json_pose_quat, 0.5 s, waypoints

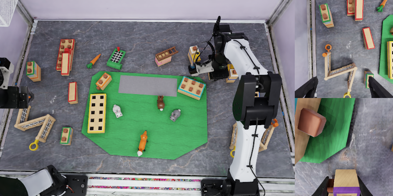R 450 -278 16, 1 -2 -100, 99 10 1, 42. L 266 415 196, 41 0 -91, 1 -100 0, 84. Camera -1 -28 863, 38 3 -93, 3 -100 -2
{"right": {"position": [0.450, -0.278, 0.016], "rotation": [0.009, 0.671, 0.742, -0.002], "gripper": 0.042}, "left": {"position": [0.266, 0.415, 0.196], "rotation": [0.002, 0.978, 0.003, 0.208], "gripper": 0.084}}

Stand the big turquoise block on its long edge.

{"right": {"position": [0.439, -0.276, 0.041], "rotation": [0.008, 0.671, 0.742, 0.003], "gripper": 0.000}, "left": {"position": [0.276, 0.384, 0.202], "rotation": [-0.014, 0.963, -0.057, 0.264], "gripper": 0.085}}
